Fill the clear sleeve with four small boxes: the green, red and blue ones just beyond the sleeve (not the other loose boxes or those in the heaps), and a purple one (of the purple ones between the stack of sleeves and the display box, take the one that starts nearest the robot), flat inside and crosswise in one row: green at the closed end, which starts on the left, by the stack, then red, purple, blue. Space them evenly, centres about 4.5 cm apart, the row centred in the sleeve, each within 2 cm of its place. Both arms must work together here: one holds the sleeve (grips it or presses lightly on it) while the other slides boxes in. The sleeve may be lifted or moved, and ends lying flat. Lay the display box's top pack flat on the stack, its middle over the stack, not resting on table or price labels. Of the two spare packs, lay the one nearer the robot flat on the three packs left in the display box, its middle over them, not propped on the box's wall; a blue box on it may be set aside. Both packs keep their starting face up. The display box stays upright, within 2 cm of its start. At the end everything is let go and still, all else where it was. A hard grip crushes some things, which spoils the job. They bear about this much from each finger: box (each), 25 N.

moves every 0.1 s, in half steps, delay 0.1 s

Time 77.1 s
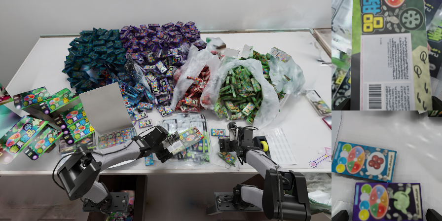C556 R580725351494581558599500511091 L499716337546584528546505411086

R502514498
R502514496
R502516494
R502518492
R500514492
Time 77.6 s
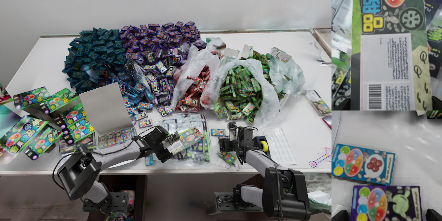C556 R580726351494581558600500510091 L499716337546584528546505411086

R498508494
hold
hold
hold
R500502500500500502485
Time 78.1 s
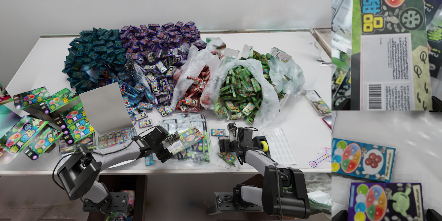C556 R580727351494582557599500510091 L499716337546584528546505411086

R498502500500500502485
R498502500500500502492
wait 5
R498484498
R498470496
R498450494
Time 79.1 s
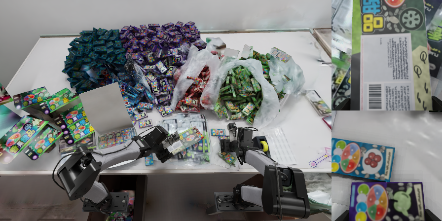C556 R580727350494582557599500510080 L499716337545584528546505411086

R500430496
R494424506502486500500
R486430509504474500500
R471456513500446500500
R463470520500424500500
